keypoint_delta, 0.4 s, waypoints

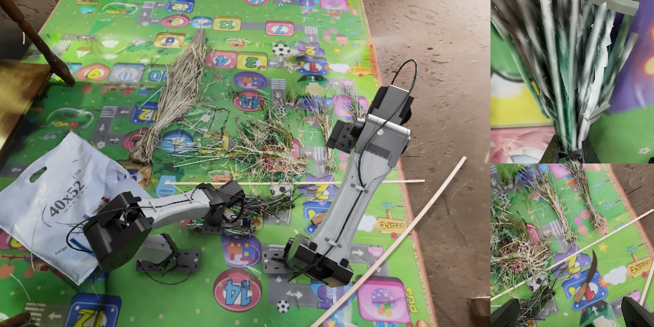R 282 576 354, 23 86 46, 89 1 -46, 92. L -97 895 234, -2 100 -1, -11 -2 -99, 19. Camera 915, 0 88 47, 100 0 0

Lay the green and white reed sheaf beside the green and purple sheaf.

R500500500496500502504500498 L501500498497500471503500532
